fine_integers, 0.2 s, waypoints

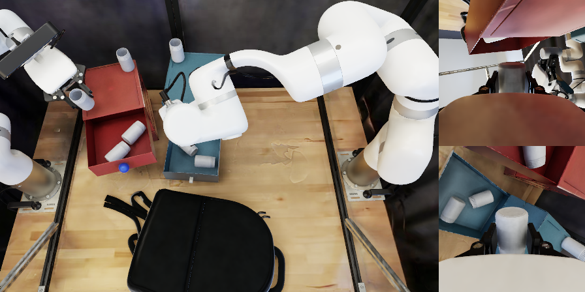R 81 53 250, 51 18 -84, 70 48 53, 40. L 142 310 288, -64 -68 -35, 67 -72 18, 40. Camera -328 -54 946, 43 -1 -90, -4 -100 -1
8097,5279,25002,13059,23601,5913,3999,14158,30960,28804,21048,6759,-13424,4009

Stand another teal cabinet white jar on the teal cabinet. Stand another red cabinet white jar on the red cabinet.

9517,5604,27024,8635,22828,6401,0,15440,31510,27067,19605,8004,-15846,0
